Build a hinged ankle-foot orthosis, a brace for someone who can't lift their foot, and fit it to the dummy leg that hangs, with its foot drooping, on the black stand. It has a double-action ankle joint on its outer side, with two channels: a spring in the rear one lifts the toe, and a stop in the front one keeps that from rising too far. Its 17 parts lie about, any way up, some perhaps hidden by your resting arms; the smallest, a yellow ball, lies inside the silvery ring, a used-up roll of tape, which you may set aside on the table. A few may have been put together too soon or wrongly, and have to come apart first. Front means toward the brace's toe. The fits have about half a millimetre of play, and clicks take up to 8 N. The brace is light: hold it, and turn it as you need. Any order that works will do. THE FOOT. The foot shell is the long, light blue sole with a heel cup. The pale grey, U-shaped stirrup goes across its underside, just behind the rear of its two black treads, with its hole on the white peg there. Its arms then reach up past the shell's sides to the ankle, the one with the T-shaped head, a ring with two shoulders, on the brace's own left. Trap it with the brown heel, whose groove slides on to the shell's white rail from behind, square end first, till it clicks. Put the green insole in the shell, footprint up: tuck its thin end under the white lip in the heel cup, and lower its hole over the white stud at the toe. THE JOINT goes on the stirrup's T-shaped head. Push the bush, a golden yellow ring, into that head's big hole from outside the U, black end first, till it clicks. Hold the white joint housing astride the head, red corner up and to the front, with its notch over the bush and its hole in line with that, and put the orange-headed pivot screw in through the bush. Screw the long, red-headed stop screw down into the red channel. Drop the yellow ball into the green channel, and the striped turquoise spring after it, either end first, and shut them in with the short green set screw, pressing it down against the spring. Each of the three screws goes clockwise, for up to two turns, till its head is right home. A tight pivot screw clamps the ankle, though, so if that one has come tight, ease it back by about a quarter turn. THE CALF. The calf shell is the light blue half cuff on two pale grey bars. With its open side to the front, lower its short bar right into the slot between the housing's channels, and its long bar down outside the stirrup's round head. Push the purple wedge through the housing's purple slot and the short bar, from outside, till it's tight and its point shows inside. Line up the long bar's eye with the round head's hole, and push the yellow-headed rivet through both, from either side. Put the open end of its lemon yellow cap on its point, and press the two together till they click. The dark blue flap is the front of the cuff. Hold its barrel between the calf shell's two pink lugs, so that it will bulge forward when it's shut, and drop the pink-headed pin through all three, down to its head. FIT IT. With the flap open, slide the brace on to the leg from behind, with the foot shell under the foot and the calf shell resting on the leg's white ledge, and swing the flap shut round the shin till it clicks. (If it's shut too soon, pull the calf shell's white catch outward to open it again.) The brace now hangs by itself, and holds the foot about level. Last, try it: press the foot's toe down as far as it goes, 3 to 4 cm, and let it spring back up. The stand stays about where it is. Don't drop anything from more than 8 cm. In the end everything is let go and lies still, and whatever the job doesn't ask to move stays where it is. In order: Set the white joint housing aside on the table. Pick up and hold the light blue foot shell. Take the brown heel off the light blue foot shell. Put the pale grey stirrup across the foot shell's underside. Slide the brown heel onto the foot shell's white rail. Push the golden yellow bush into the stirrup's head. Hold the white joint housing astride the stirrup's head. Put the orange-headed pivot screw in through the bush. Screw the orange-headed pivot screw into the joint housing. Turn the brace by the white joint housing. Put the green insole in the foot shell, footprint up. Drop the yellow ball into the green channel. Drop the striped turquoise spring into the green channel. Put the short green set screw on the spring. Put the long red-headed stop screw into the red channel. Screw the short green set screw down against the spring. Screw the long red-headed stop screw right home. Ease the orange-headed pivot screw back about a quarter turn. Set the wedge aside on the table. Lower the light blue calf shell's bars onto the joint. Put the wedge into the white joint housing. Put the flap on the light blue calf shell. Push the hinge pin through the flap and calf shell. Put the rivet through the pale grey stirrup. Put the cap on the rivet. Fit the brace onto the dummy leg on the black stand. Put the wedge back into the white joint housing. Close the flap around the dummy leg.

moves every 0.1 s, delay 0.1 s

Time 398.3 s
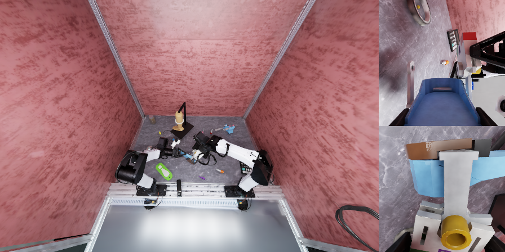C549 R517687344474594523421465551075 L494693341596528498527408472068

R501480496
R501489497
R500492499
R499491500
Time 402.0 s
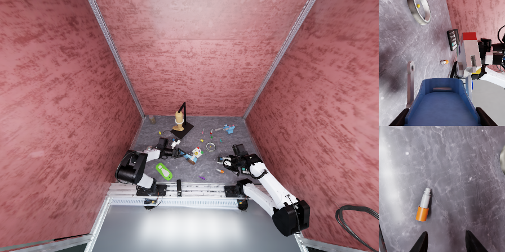C549 R567700322465591522522486596039 L494693341596528497526407473068

R505520483489512504500
R503517485490510504500
R503517486491510504500
R504518485491510504500
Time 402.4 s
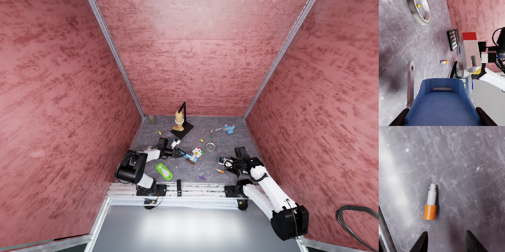C549 R568703320464591522532490594039 L494693341596528497526407473068

R504517485491509504500
R503516485491508504500
R503517485491508504500
R502516485491507504500
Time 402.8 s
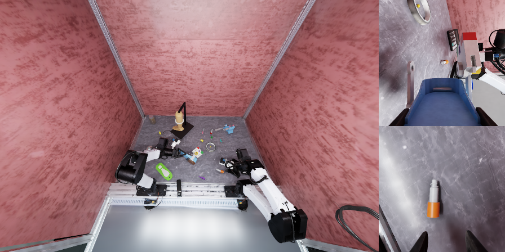C549 R570705318463590522539493592039 L494693341596528497526407473068

R501514487492506503500
R500512488493504502500
R499511490494503502500
R499511490493502502500
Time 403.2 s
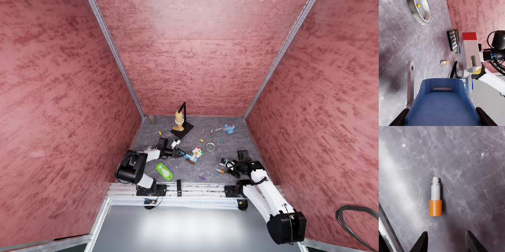C549 R570706317463590523542495590039 L494693341596528497526407473068

R499511490493502502500
R499511490493502501500
R500509492494502501500
R500506495496501501500
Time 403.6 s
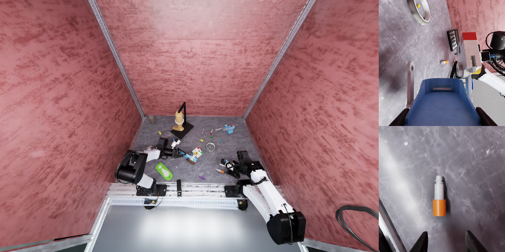C549 R570708315462591520543499590039 L494693341596528497526407473068

R500503497
R500501498
hold
hold
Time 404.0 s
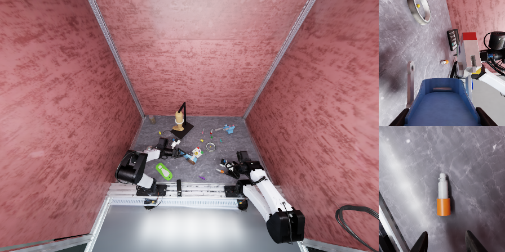C549 R570709315462591518544501590039 L494693341596528497526407473068

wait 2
R496507502
R493513503500498499500
R491517504
R492515507
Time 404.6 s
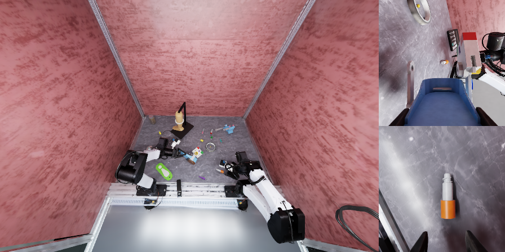C549 R568712313461591514542504591039 L494693341596528497526407473068

R495509510504501499500
R497506512505502499500
R498506512504502498500
R498508510503501498500
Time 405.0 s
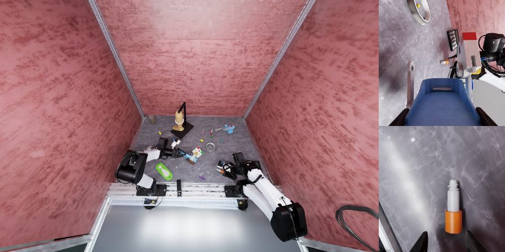C549 R566715314460590515542504591039 L494693341596528497526407473068

R499509509503501498500
R499509509504501498500
R499506509504501498500
R499504509504501498500
